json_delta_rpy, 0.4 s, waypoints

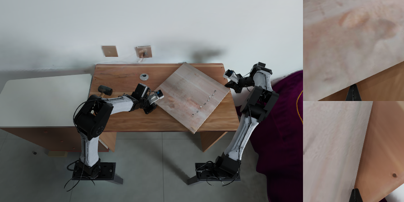R 503 -454 27, 35 51 -79, 88 -47 9, 0. L 368 0 14, 28 -57 -77, -91 -42 -2, 0. Camera -106 3 905, 49 2 -87, 1 -100 -2

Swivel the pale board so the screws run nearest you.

{"right": {"position": {"x": -8.9, "y": 6.5, "z": -5.0}, "rotation": {"roll": 0.9, "pitch": 3.2, "yaw": 1.0}}, "left": {"position": {"x": -7.9, "y": 4.0, "z": -14.9}, "rotation": {"roll": 0.1, "pitch": 2.2, "yaw": -1.0}}}
